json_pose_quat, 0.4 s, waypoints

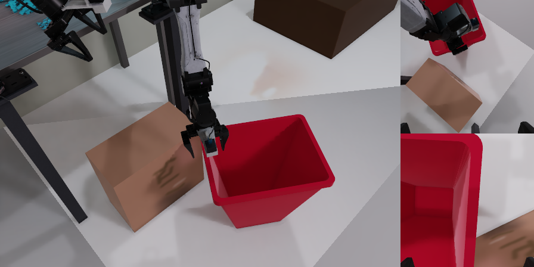R -404 -93 -253, -32 13 -94, 50 87 -5, 95. L -246 88 169, -40 -36 -84, -61 79 -5, 95. Camera -890 336 604, 49 -41 -77, -68 -73 -5
{"right": {"position": [-0.404, -0.093, -0.253], "rotation": [0.173, -0.259, -0.950, -0.019], "gripper": 0.095}, "left": {"position": [-0.246, 0.088, 0.169], "rotation": [0.256, 0.304, -0.911, 0.112], "gripper": 0.095}}

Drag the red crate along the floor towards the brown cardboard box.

{"right": {"position": [-0.420, -0.081, -0.344], "rotation": [0.157, -0.294, -0.943, -0.002]}}
